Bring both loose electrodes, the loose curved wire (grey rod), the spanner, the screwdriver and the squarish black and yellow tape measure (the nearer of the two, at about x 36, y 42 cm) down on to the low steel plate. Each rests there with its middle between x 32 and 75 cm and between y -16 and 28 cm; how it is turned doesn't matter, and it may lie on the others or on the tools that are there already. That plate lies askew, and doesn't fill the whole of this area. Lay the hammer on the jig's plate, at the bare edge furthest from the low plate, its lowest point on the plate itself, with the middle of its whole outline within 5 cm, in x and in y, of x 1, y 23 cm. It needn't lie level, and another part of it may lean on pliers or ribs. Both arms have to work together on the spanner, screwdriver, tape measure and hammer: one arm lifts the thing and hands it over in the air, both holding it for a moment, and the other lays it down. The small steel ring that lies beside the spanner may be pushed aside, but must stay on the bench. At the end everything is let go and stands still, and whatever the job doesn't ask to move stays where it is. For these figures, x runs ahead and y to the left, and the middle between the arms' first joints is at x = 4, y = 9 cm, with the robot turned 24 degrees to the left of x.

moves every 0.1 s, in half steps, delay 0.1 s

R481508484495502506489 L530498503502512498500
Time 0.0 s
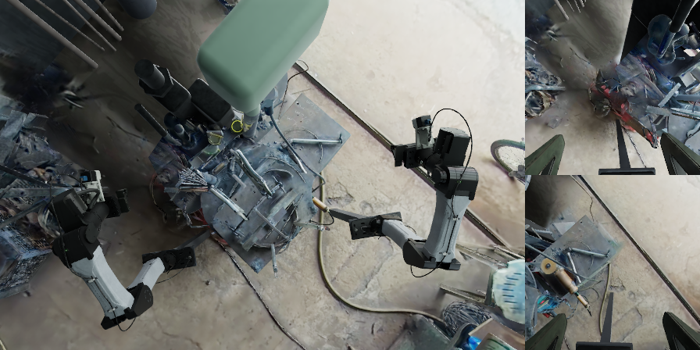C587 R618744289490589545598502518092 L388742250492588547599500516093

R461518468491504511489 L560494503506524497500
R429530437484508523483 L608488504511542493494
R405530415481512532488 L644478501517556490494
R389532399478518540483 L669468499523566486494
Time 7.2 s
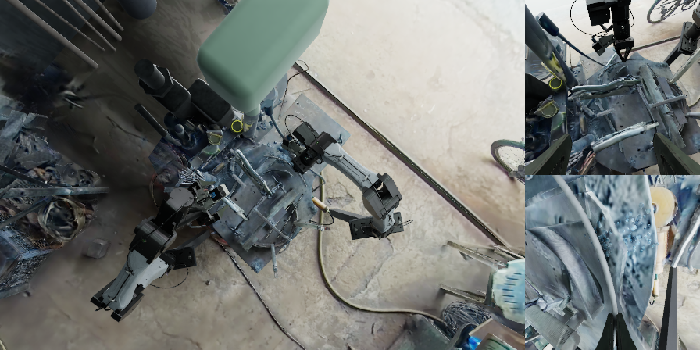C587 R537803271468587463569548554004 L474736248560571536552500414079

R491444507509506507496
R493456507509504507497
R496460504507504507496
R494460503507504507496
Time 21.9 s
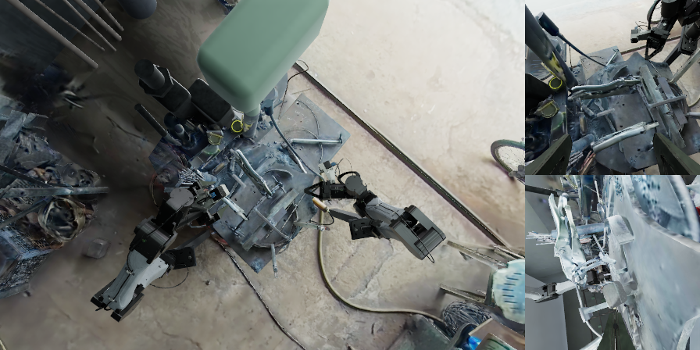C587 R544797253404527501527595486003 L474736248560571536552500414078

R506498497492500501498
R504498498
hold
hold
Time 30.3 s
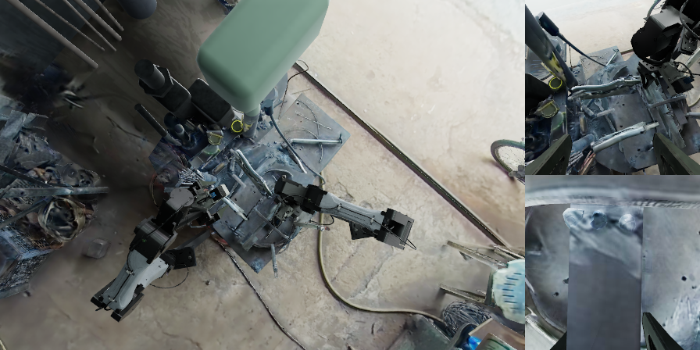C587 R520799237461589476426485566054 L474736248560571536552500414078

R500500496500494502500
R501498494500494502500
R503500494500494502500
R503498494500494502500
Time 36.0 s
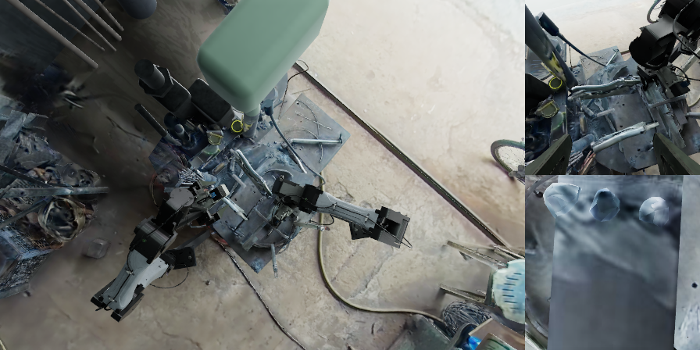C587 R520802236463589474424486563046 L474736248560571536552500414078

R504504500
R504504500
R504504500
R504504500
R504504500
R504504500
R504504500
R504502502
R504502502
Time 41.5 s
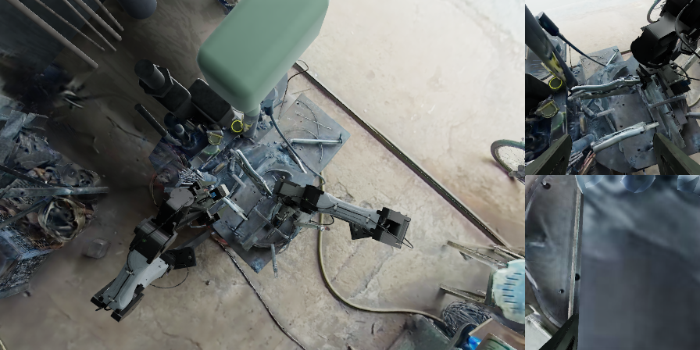C587 R524801236468592475424491564066 L474736248560571536552500414078

R512414517474546504500
R517416512466558499500
R519418508458570496500
R518416504454578494500
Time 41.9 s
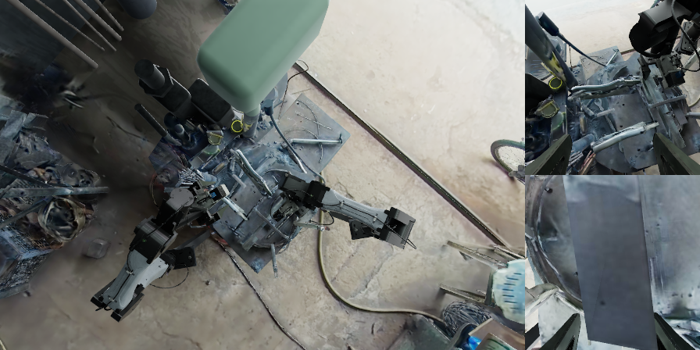C587 R530796239472592473444507582066 L474736248560571536552500414078

R518420502451586491500
R525426494447592489500
R525438492447594487495
R521448490447596487495
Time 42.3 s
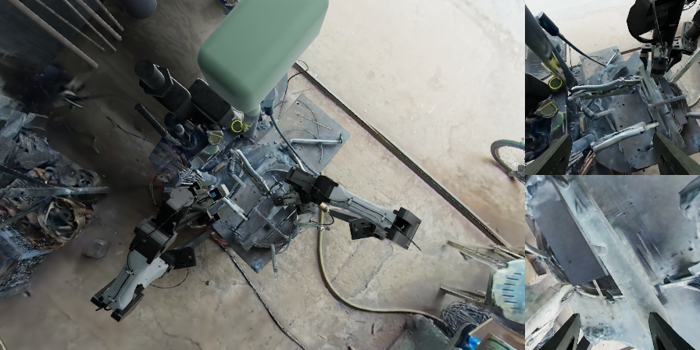C587 R534791241470590469486528595064 L474736248560571536552500414078

R525460486447596483491
R526466484447596483493
R524472482449598483489
R520476484451598483492
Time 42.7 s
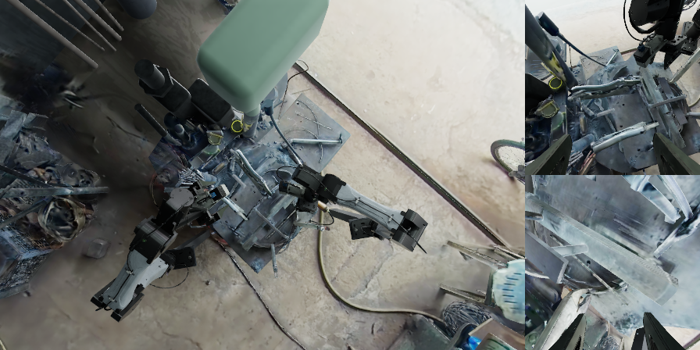C587 R539791240469589466536544582052 L474736248560571536552500414078

R514482481455600486490
R510486481455600484493
R510492477455600484490
R508496479457600484493
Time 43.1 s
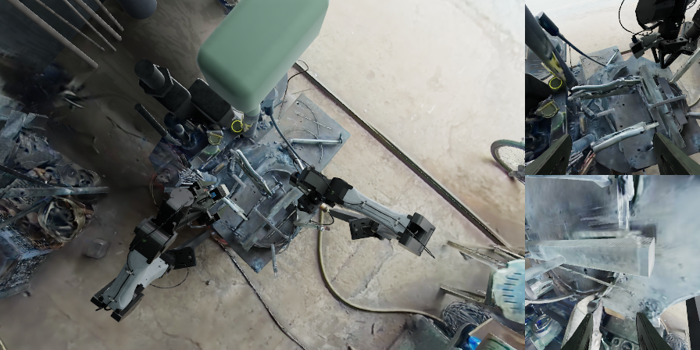C587 R542793239464588468575548546039 L474736248560571536552500414078

R506498478463592487490
R504498478467584489493
R501494484474568496494
R501492488478554498500
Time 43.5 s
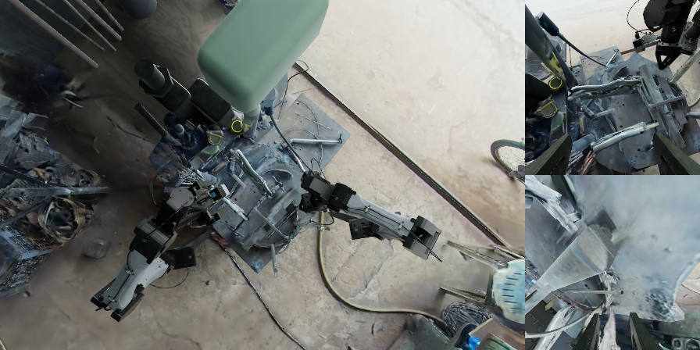C587 R543797237460587472590543507029 L474736248560571536552500414078

R499486492486534503500
R499480492491518507500
R497476494497508510500
R497476494499502512500
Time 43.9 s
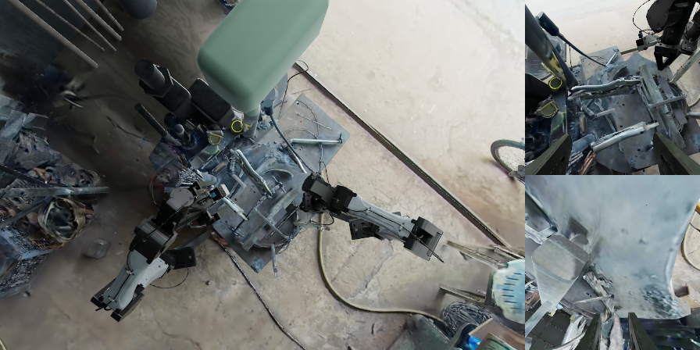C587 R543799236460588474592538487027 L474736248560571536552500414078

R495474493501500512500
R495474493501498514500
R497478494501498512500
R499490494499498506500
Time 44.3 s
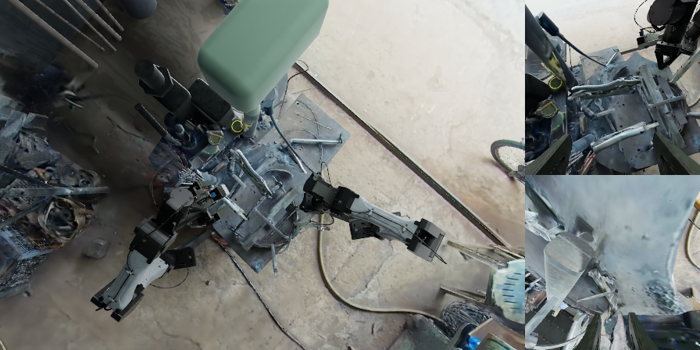C587 R543796236456586476590542487027 L474736248560571536552500414078

R501496494
R499498494
R498498496
hold
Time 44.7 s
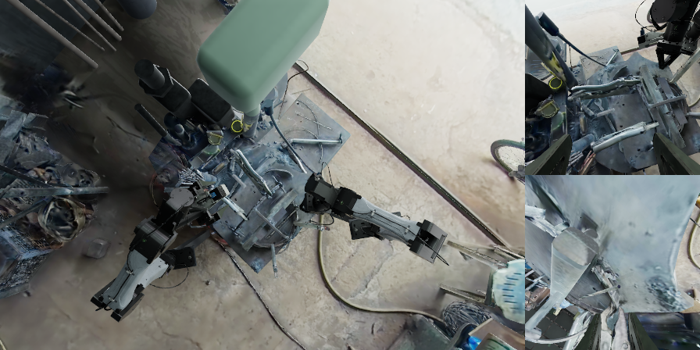C587 R543796236455586475590543487027 L474736248560571536552500414078

hold
hold
hold
hold
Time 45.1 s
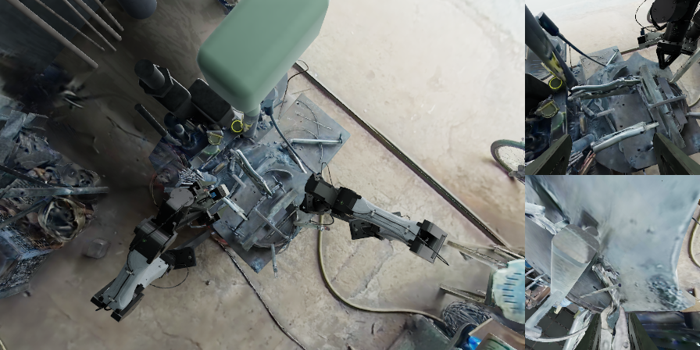C587 R543796236455586474589543487027 L474736248560571536552500414078

R500502502500510502500
R500504502498518502500
R502506502498528502500
R501506506498534502500
R503506510498538500500
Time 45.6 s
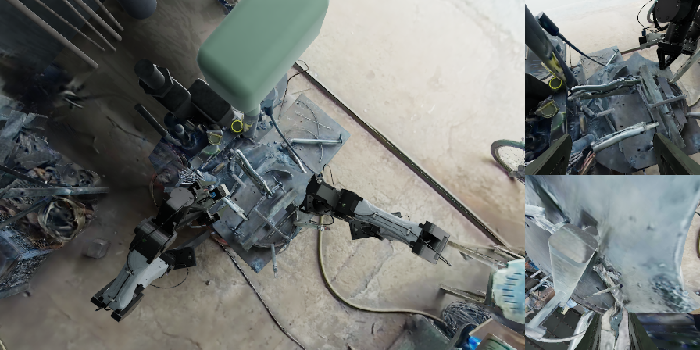C587 R542796235449583477586546479027 L474736248560571536552500414078

R503508514498540500500
R503510516500540500500
R504510518500542500500
R504510518502544500500
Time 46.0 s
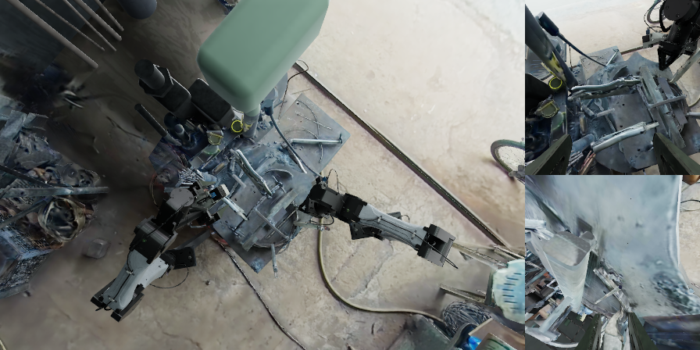C587 R542797235444581485580549465027 L474736248560571536552500414078

R504510520502544502500
R504510522504544502500
R506510525504544502500
R500514522502532498500
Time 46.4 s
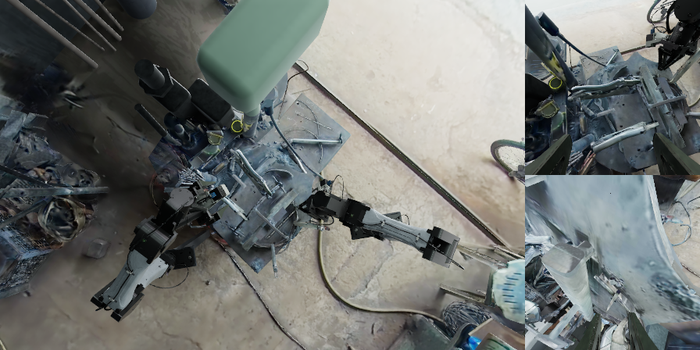C587 R541798236439579496571552452027 L474736248560571536552500414078

R496520522501522492500
R492524517499514488500
R491528515499510488500
R487516515501506492500
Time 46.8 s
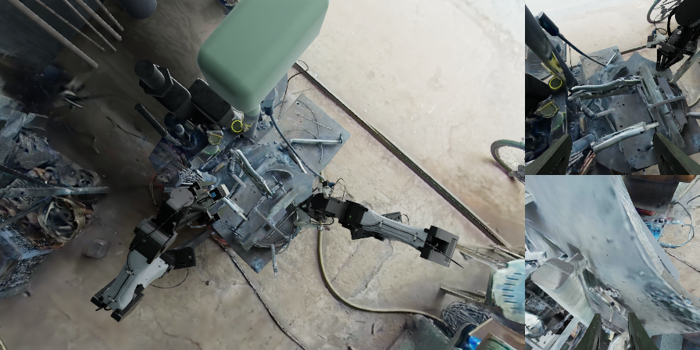C587 R542802236443582498570547446027 L474736248560571536552500414078

R482506516503506494500
R480500516504504496500
R480498516504504498500
R484498517504504498500
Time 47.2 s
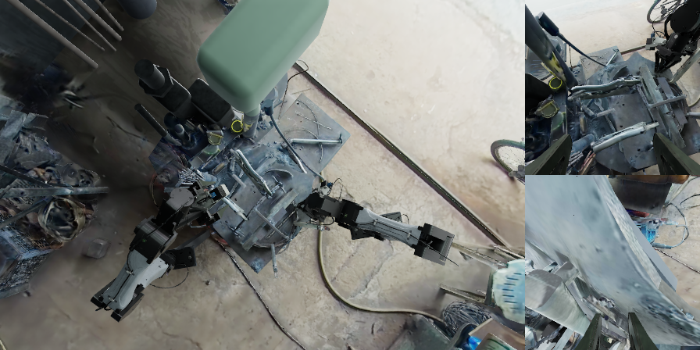C587 R541803236445583497571545446027 L474736248560571536552500414078

R487498515506504499500
R489498515506504499500
R491498515506506499500
R491498515504506498500
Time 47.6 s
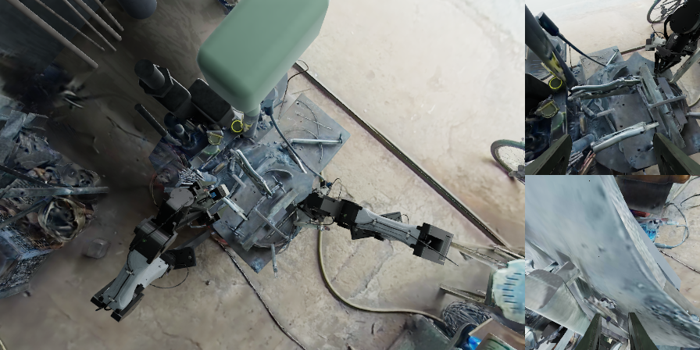C587 R540803236445583497571545446027 L474736248560571536552500414078

R493498513504504498500
R495498510
R497498508
R498498504
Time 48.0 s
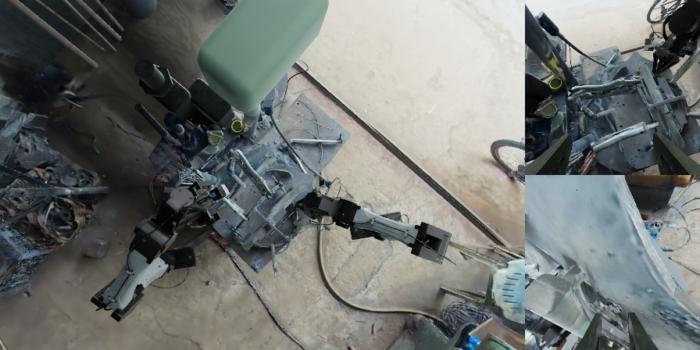C587 R539804238445584500570546445027 L474736248560571536552500414078

hold
hold
hold
hold
R500498500500500500473
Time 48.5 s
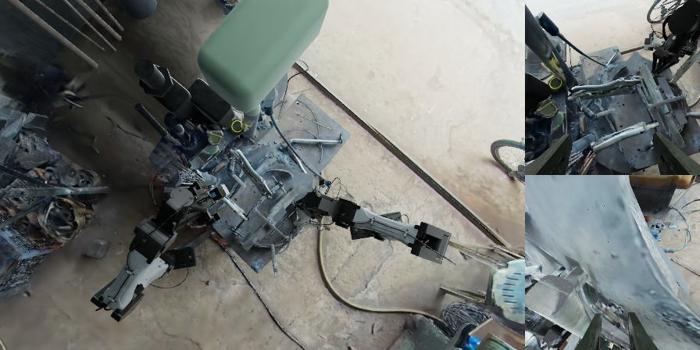C587 R539803238445584500570546445027 L474736248560571536552500414078

R500498500500500500473
R500500500500500500492
R502502498
R502502498
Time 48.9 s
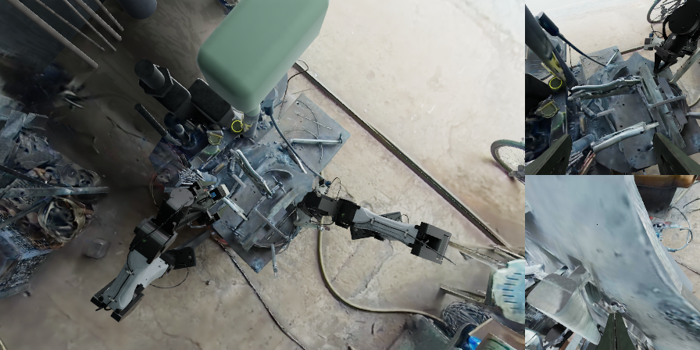C587 R539803238445584501570546445003 L474736248560571536552500414078

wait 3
R504496498500500502498
R506490499502500504498
R510482501503500506498
R514476501503502510498
R523480512501502512498
R534490523497502514498
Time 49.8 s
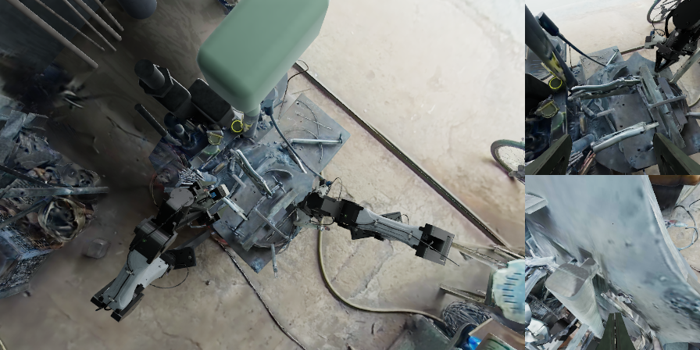C587 R539799239441581502567551446003 L474736248560571536552500414078

R549494539492500519498
R554490545489496527498
R549486537489490529498
R538486522489486529498
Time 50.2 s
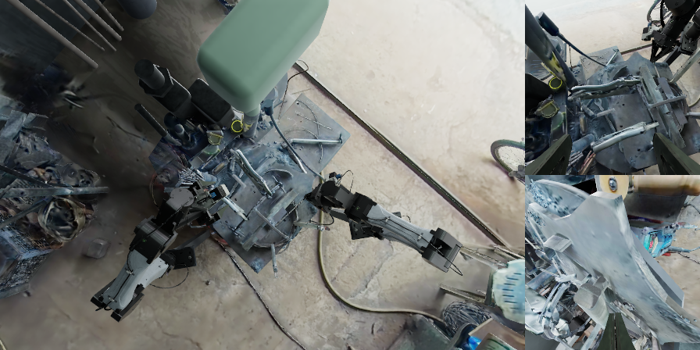C587 R546798248435576505559554440003 L474736248560571536552500414078

R520492500492484523498
R509494485495484516498
R502496480495486510498
R503498484497492508498
